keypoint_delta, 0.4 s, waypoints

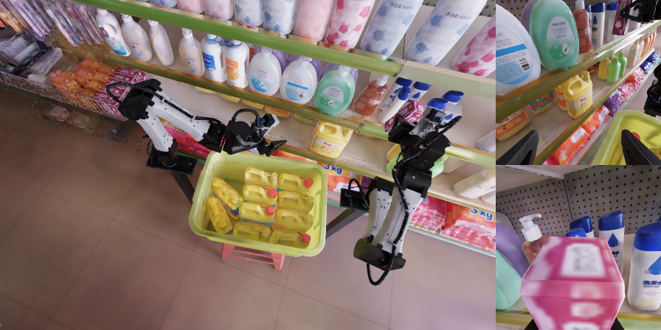R 526 633 503, 17 9 98, 96 21 -19, 41. L 108 694 490, 89 19 42, 41 6 -91, 79. Camera 1077, 0 89 46, 100 0 0

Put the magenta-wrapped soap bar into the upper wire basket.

R472518527495500492415488515 L505495498504492499498496506
